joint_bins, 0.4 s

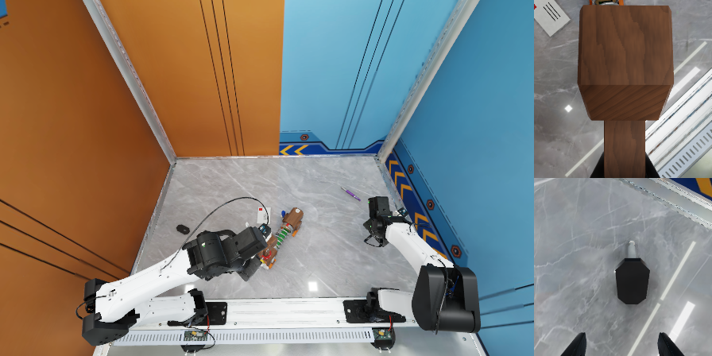R joints -4 74 42 -36 23 52, 264 -389 68, 30 -42 -86, -86 -51 -6, 57. L joints -66 62 68 -73 -8 -20, 116 106 206, 28 -29 -92, -70 -72 1, 22. Camera -113 53 892, 63 0 -78, -1 -100 -2

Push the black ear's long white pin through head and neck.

126 131 126 135 127 125 158 120 126 126 128 122 118 0
